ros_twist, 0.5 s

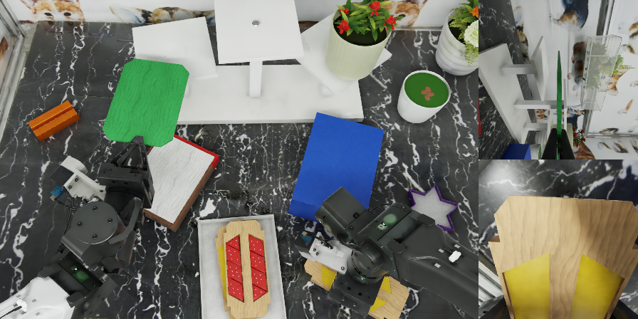R 139 -185 46, -4 -3 -100, 89 -46 -2, 77. L 316 180 212, 100 -9 -4, 4 -4 100, 3. Camera -17 6 836, 44 1 -90, 2 -100 -1

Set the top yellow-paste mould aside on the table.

right_twist: {linear: {x: -0.002, y: -0.008, z: -0.031}, angular: {x: 0.00, y: 0.01, z: 0.04}}
right_gripper: {position: 0.060}
left_twist: {linear: {x: 0.000, y: 0.000, z: 0.000}, angular: {x: 0.00, y: 0.00, z: 0.00}}
left_gripper: {position: 0.000}
